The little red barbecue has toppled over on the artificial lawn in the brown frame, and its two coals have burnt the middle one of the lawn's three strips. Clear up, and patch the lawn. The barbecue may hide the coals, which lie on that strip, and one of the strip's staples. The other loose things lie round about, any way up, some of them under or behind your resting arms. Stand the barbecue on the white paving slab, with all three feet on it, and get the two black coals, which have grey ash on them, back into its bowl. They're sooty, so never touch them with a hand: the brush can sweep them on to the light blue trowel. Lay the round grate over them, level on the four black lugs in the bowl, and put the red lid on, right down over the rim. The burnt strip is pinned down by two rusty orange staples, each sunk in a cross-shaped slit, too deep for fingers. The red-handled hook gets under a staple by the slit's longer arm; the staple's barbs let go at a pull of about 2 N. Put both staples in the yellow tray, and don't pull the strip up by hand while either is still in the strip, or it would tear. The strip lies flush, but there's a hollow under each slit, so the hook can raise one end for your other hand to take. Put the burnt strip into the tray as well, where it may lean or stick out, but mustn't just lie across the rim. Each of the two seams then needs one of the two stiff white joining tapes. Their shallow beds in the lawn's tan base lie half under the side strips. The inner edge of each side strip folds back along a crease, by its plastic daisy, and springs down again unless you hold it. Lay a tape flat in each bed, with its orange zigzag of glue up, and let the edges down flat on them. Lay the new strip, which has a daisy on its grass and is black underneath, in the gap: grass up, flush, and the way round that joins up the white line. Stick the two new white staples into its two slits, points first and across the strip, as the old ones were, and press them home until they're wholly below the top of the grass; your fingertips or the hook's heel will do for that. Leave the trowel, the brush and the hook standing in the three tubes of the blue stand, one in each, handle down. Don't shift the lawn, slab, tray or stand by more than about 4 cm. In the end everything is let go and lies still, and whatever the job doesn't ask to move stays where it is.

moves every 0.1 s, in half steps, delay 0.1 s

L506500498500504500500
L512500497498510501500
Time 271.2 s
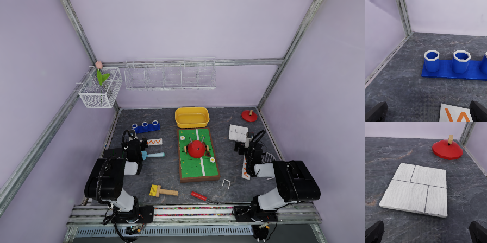C550 R597704374517540590599492485093 L424697377466531589594509532094

L532498493497524502500
L548496489495534503500
L563492486493546504495
L570490486493552504495
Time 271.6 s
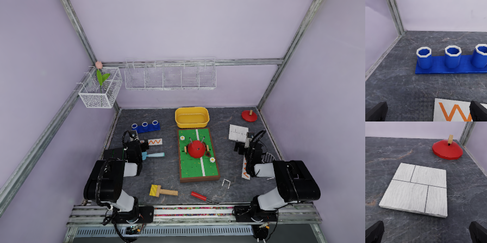C550 R597704374517540590599492485093 L427697375475533591597510523093

L575494483489556505492
L579500481487558506495
L579502478486560505492
L576504477486560505494
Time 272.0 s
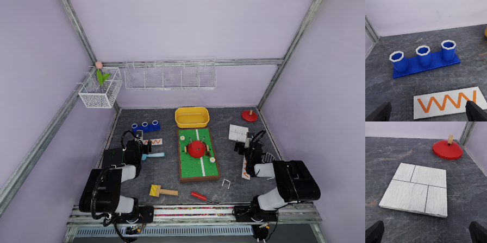C550 R597704374517540590599492485093 L438696374499536593599513497083

L577504479488560503491
L579496481491560504494
L581486484493560504491
L578480483495560503494
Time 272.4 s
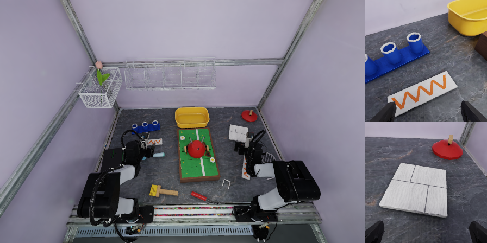C550 R597704374517540590599492485093 L449698370523544587594512469073

L580478482495562503491
L582482478493562504494
L582486475492562503494
L583492473491562504500
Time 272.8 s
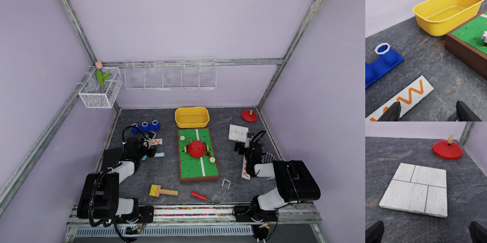C550 R597704374517540590599492485093 L458696369544547576582513444062

L584500470488564503500
L583502466487564502500
L582502464487564502500
L581500462487562502500
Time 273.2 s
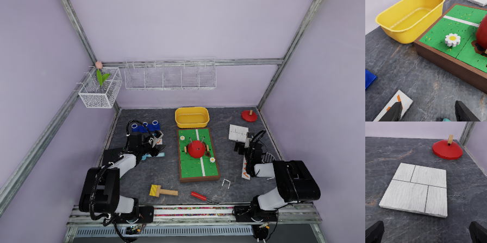C550 R597704374517540590599492485093 L469695367563551559563512423060

L578500462487562502500
L574500459486560500500
L553500464487544499500
L547500463487540499500
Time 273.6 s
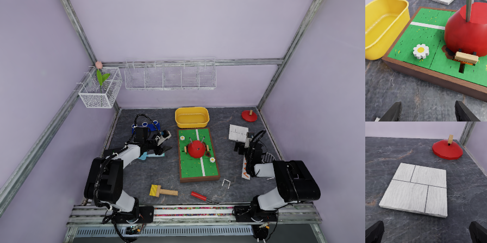C550 R597704374517540590599492485093 L480695364575555538539510409060

L541500465487536499500
L539496471489534498500
L536496471491530497500
L531496471491526497500
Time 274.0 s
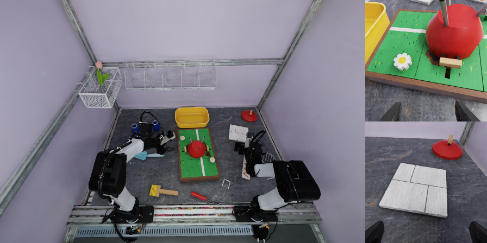C550 R597704374517540590599492485093 L485696362578557524525507403060

L530494473491524497500
L524494479492520496500
L523492480491520494500
L524494479489520495500
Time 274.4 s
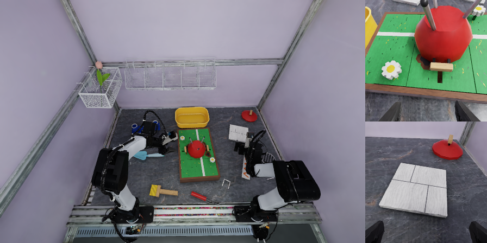C550 R597704374517540590599492485093 L488696361579559516516506401060

L523492480489518495500
L520492479491516494500
L517492479491512494500
L515492483491510494500
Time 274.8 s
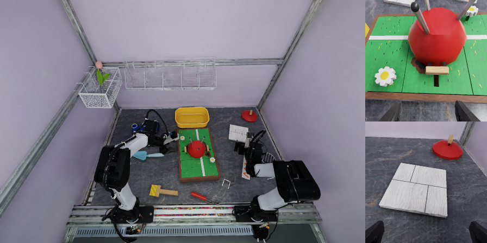C550 R597704374517540590599492485093 L490696360580559511510505401060

L513492484493508493500
L511490488494508495500
L509490489494506495500
L509492489494506495500
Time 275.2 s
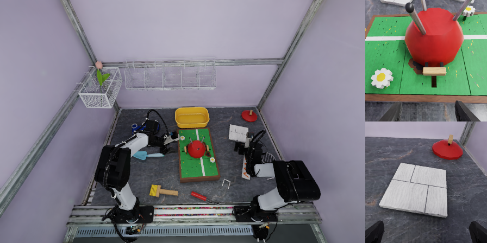C550 R597704374517540590599492485093 L491696359580559509508504400060

L509492489493506493500
L509492489493506493500
L509492489493506493500
L509490489494504495500
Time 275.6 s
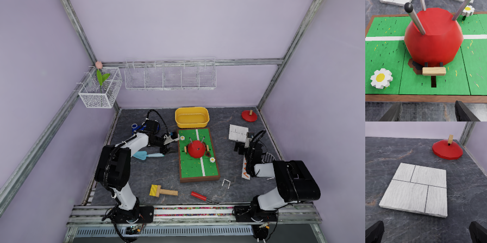C550 R597704374517540590599492485093 L491696359580559509508504400060

L510490490494504495500
L510490490494504495500
L510490490494504495500
L508490490494504495500
L520496491494504495500
L530504491493504493500
L545514491491504494500
L549522494491502494500
L539520493491500497500
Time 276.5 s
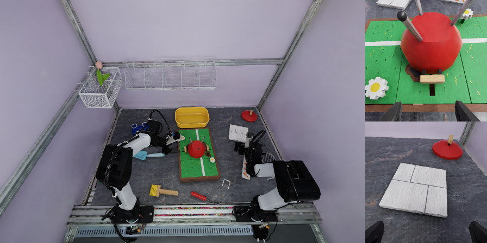C550 R597704374517540590599492485093 L495697359581558507506504400060

L533520495491500497500
L525520498492498498500
L521520495492498498500
L518520495493498500500
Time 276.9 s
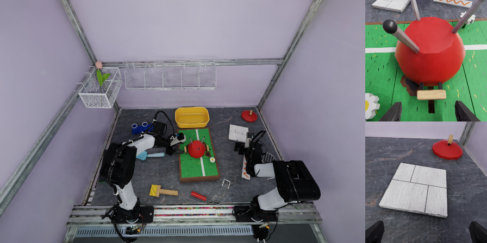C550 R597704374517540590599492485093 L500699359582557506505503400060

L517518493493498500500
L517520493493500500500
L514520493493500500500
L514520493493500500500
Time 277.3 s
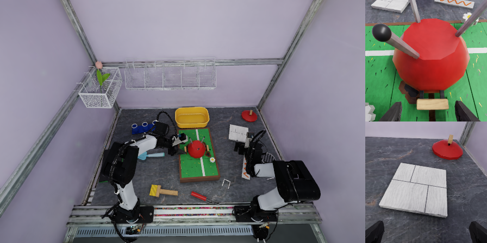C550 R597704374517540590599492485093 L503700359582557506505503400060

L513518494493500500500
L510516493493500500500
L506514491493500500500
L503512491493498500500
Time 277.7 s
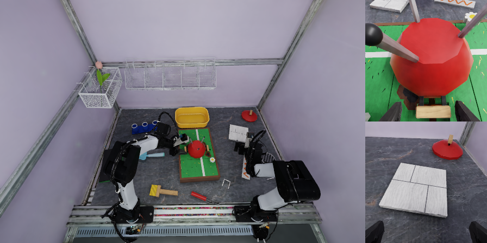C550 R597704374517540590599492485093 L504702359582557506505503400060

L503510491493500500500
L502510489493500500500
L503508491493500500500
L503508491493500500500
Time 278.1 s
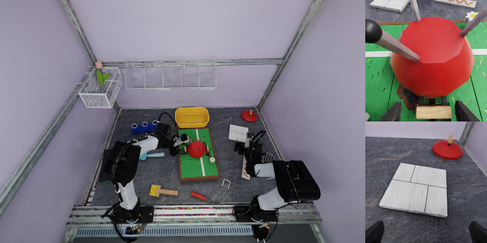C550 R597704374517540590599492485093 L504702359582557506506503400060

L503508491493500500500
L503508491493500500500
L502510489493500500500
L502508489493500500500
L502510489493502500500
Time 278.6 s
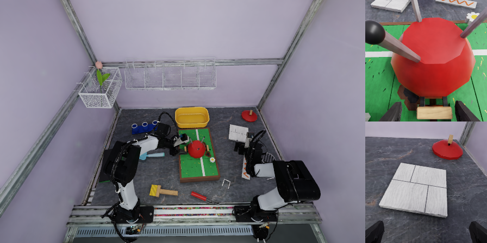C550 R597704374517540590599492485093 L505702359582557507506503400060

L502508489493502500500
L502508489494502502500
L502508489494502502500
L502508489493502500500
L502508489493502500500
L502508489493502500500
L502508489493502500500
L502508489493502500500
L502508489493502500500
L503506491
L502502492
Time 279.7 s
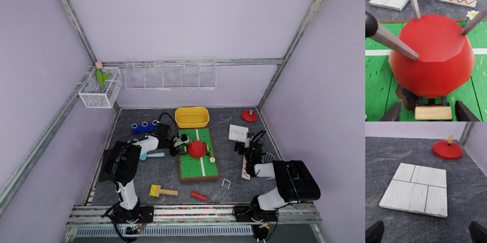C550 R597704374517540590599492485093 L505703359582557506506501400060

L501500494
L501496497
L501496497
L502496499
L502496499
L502496499
L502496499
L502496499
L502496499
L502496499
L502496499499500498460
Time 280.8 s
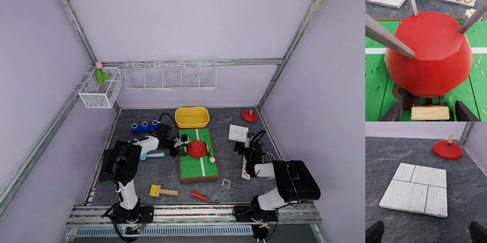C550 R597704374517540590599492485093 L505703358581558505506500400060

L502496499500500500460
L500498500500500500460
L500498500500500500465
L500498500500500500465
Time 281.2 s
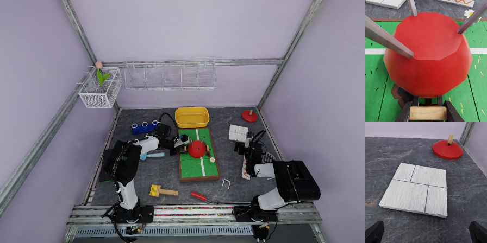C550 R597704374517540590599492485093 L505703358582558504506500400036

L500498500500500500465
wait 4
L500484500
L500470500
L500448500
L501426502
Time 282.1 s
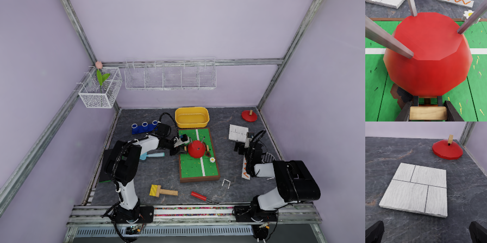C550 R597704374517540590599492485093 L505703358581558503505498400036

L502406503508500497490
L502390506511500495490
R492492498503496498500 L504392507505496494490
R485486496505492497500 L506402505497492492490
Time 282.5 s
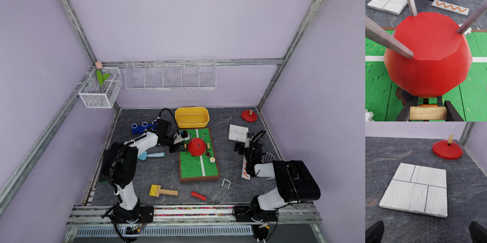C550 R597704374517540590599492485093 L505694358581559502506496400036

R463466491512482492500 L511420505483484490490
R443446488521474488500 L517432503474478486490
R428428486528466484482 L521434505467476484490
R423422487532462483482 L526430509467476479490
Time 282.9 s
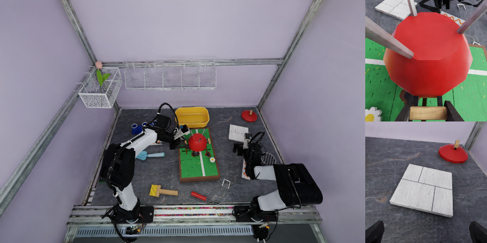C550 R592701372511536593599489493089 L506687359581558503514485402036

R441438492526470485490 L522432511478482481490
R440438490526470485485 L522436511475482481490
R433438487528466484485 L525436512472480480490
R443446488525472488492 L522442511480484482490
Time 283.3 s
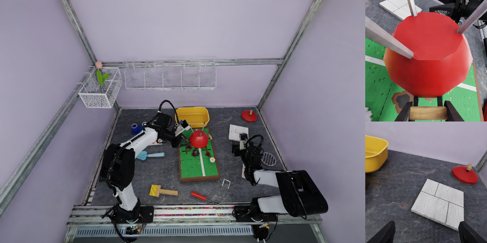C550 R582693370498526597598482507065 L508683359584555502524467409036

R438442487527468486485 L525440515478484481490
R431438484529466485486 L526440516475482481490
R444446485525472488492 L522442519483486482490
R437442482527468486487 L525444519478484481490
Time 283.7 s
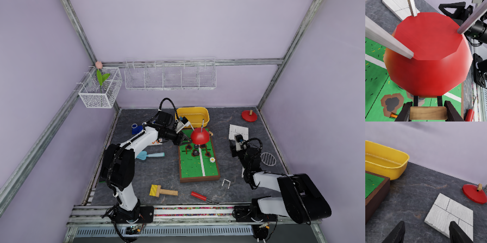C550 R573687369484517597595475520047 L510679360586551501531450419036

R433444480529466485487 L525444519472484480490
R443454483524472489493 L522450519482488484490
R438448479527468486495 L526448521478486481490
R432446478529466485500 L526448521472486483490
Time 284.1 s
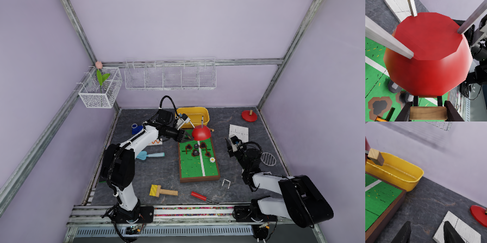C550 R564682367470509595589466531034 L512675361588547500534437431036

R418440476534460482500 L530444523465484480490
R413436475536456483500 L531440525462482480490
R419436477538460484500 L529442521460482481490
R423438482536462485500 L531440520459484482490
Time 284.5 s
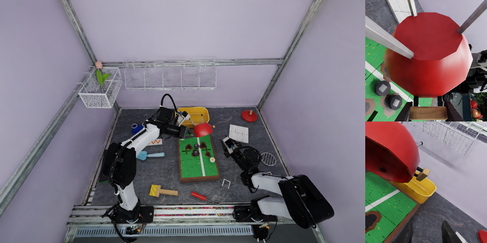C550 R554677363453501588579455542030 L515671362590543499537422450036

R431444484532466486500 L530440523459484482490
R439450486528470488500 L529440521458484480490
R451458488525474490500 L528442520456486481490
R459468489520478494500 L528440520457486483490
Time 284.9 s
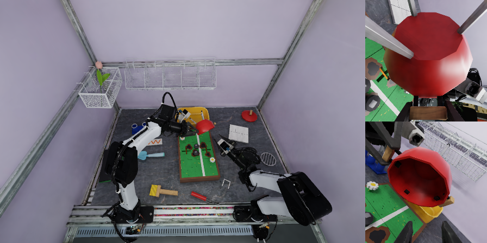C550 R544672361440495580568445548030 L518666364593538497536410476036

R468474492515484494500 L529438521457488483490
R475474495515488497500 L528438520460488484490
R483474497512492499500 L521448517474492486490
R487478499510494500500 L520454515478494489490
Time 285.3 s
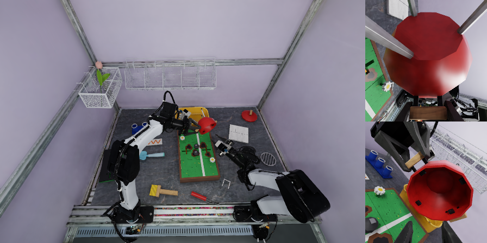C550 R540670360434493575563441550030 L522662366594533495533406503036

R490478500508496502500 L518456516482496488490
R491478501508496502500 L517458515486496490490
R493480500507498503500 L516458513488496489490
R494480502507498503500 L516458513488496489490
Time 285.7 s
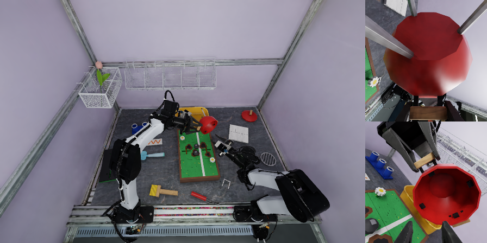C550 R540670360433493574562440550030 L523659367595530493531407519036

R494480502506498501500 L513460513493498490490
R494482502506498501500 L515462514496498491490
R494482502506498501500 L513462513498498489490
R494482502506498501500 L512464511500498490490
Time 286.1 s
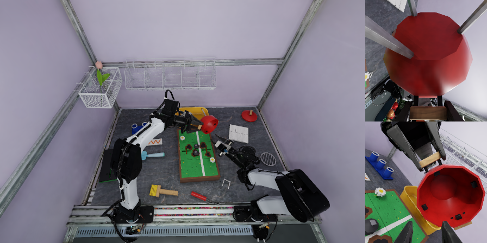C550 R540670360433493574562440550030 L525657367596528492529409530036

R494482502506498501500 L511466512503500491490
R494482502506498501500 L511470512509500492490
R494484502 L508470512512500492490
R497490499 L507472510513500494490
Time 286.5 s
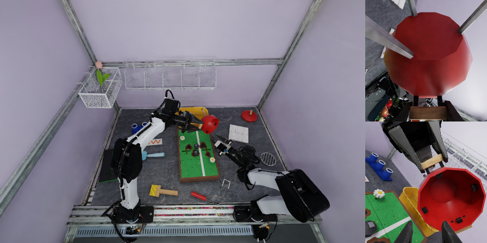C550 R539669360433491573562439550030 L525657367596527491528411535036

R499496498 L507472510514502493490
L507472510514502493490
L506474508514502493490
L506478508513500494490
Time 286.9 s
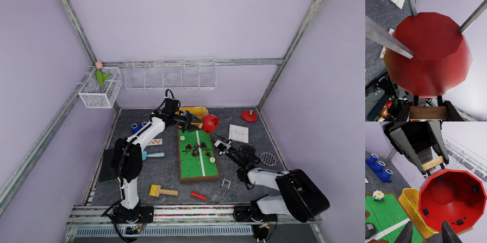C550 R539668360432491573562439549030 L526656368596526491528411535036

L506478508513500494490
L506478508513500494490
L506478508513500494490
L506478508514500493490
L504480507513500494490
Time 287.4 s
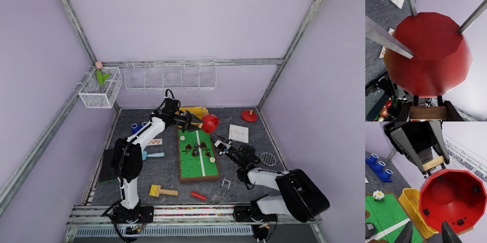C550 R539668360432491573562439550030 L526656368596526491528410535036

L504480507513500494490
L503482505511500495490
L503484505511500495490
L503484505511500495490
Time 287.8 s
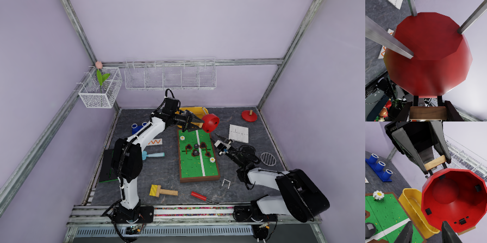C550 R539668360432491573562439550030 L526655368596526492527410534036

L503484505511500495490
L503484505509500496490
L503484505509500496490
L502484503509500496490
L502484503509500496490
L502484503509500496490
L503484505509500496490
L503484505509500496490
R492500510 L502484503509500496490
R483498521 L502486503509500496490
R471496536 L501486504509500496490
R468498546 L502486503509500496490
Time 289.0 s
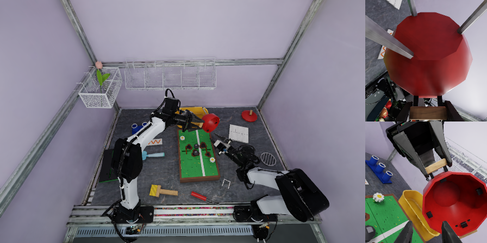C550 R537667361431490572561439550030 L526655368596525492527410533036

R476502540 L502486503509500496490
R483504536 L502486503509500496490
R485504532 L502486503508500497490
R487504531 L502488503508500497490
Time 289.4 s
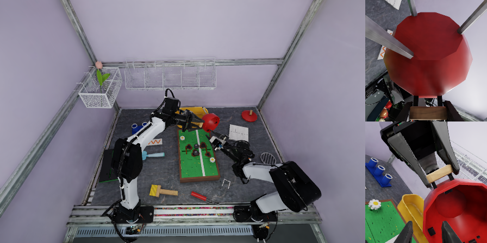C550 R533666365430490571561439551030 L526655368596525492526409533036

R489504529 L502488503508500497490
R492508527 L502488503508500497490
R489510527 L501488504508500497490
R490512524 L501488504508500497490
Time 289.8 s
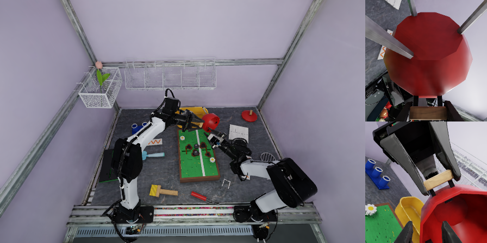C550 R530665368431489571561438550030 L526655368596525492526409533036

R490512524 L502488503508500497490
R492512524494504499500 L502488503508500497490
R496512522494504499500 L501488504508500497490
R498514518494504499500 L501488504508500497490
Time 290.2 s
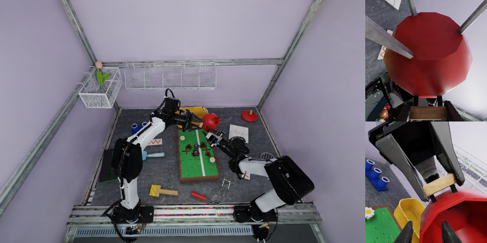C550 R529664370431488571561438550030 L526655368596525492526409533036

R500518514494504499500 L501488502508500497490
R500518514494504499500 L501488504508500497490
R499518513494504499500 L501488504508500497490
R501514512494504499500 L502488503508500497490
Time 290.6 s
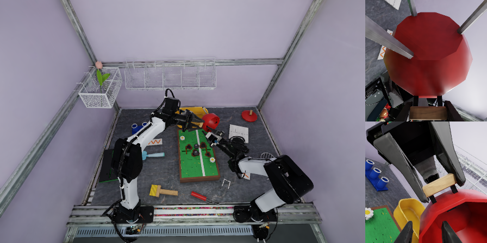C550 R529665370431488571561438550030 L526655368596525492526409533036

R501514512494504499500 L501488502508500497490
R501514512494504499500 L499488503508500497490
R501514512494504499500 L499488503508500497490
R501514512494504499500 L499488503508500497490
R501514512 L501488502508500497490
R500512510 L499488503508500497490
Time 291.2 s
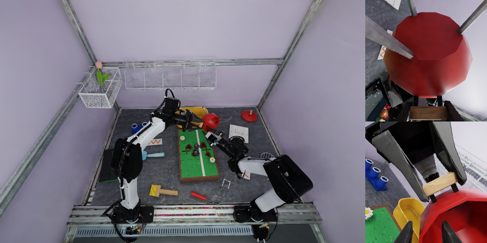C550 R529665371431489572562439549030 L526655368596525492526409532036

R501508504 L499488503506500498490
R499504503 L501490502506500498490
R499504503 L501490502506500498490
R499504503 L501490502506500498490
L501490502506500498490
L501490502506500498490
R498504501 L501490502
L499490503
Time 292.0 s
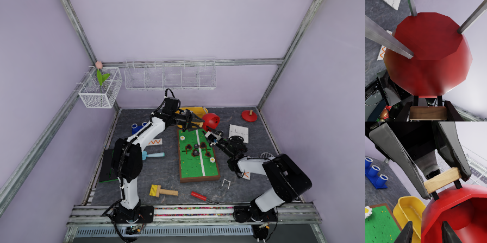C550 R529666372432490573562439549030 L526654368597525492526409532036

L499490503
L498492501
L498496501
hold
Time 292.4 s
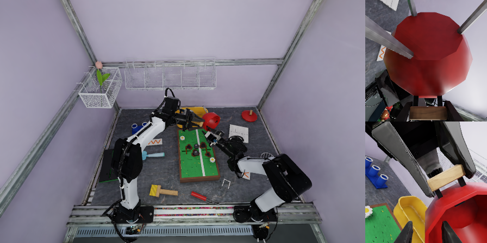C550 R528666372432490573562439550030 L526654369597524492526408530036

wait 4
R500500500500500500470
R500500500500500500470
R500500500500500500489
L500496500
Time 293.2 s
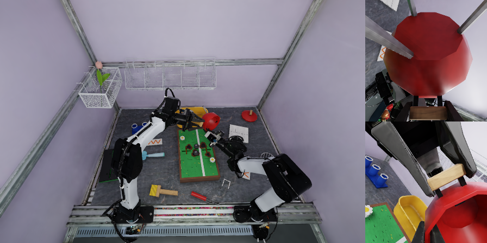C550 R528666372432491573561439550005 L526654369597525492526408530036

L500496500
L500496500
L500496500
L500496500
L500496500
L500496500
L500496500
L500496500
L500496500
L500496500
L500496500
L500496500
L500496500
L500496500
L500496500
L500496500502500499524
L500494500502500499524
L500496500502500499521
R502494499507500496497 L497508495494502502500
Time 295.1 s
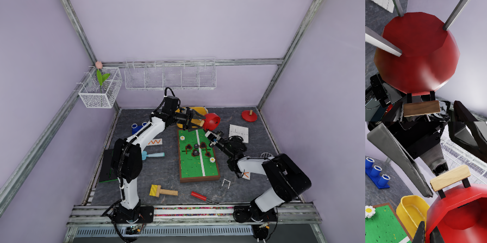C550 R528667372432491573563442552004 L527651369597523494524406526058

R502494499508500494497 L497518495489502505500
R502496499508500494497 L497520495489502505500
R502496499508500494497 L485516496489502505500
R502496499508500494497 L472514497489502505500
R502496499508500494497 L453510495489502505500
R502496499508500494497 L437506497487500506500
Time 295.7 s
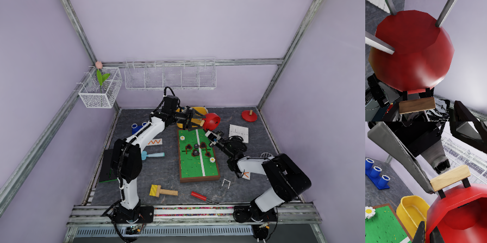C550 R528667372432491573563443552004 L526650369597522493523406525058

R502496499508500494497 L426506497485498510500
R502496499507500496497 L425512493485496513500
R508498502501500494497 L432534486476490521500
R514500503496500493497 L437558478467482527500
